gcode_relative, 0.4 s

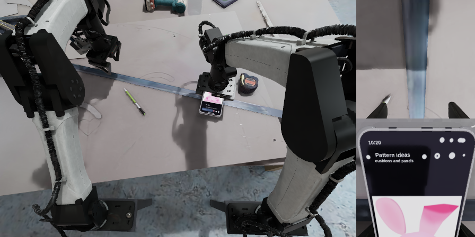R 378 -112 31, 10 -5 -99, -22 -97 2, 75. L 479 255 70, 0 0 -100, 97 -25 0, 62. Camera 56 0 564, 40 2 -92, 2 -100 -2

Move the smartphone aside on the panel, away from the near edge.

T1 G91 G1 X43.5 Y11.4 Z14.4 A-0.1 B-0.7 C16.7 S33.2
T2 G91 G1 X0.0 Y0.0 Z0.0 A0.0 B0.0 C0.0 S63.5
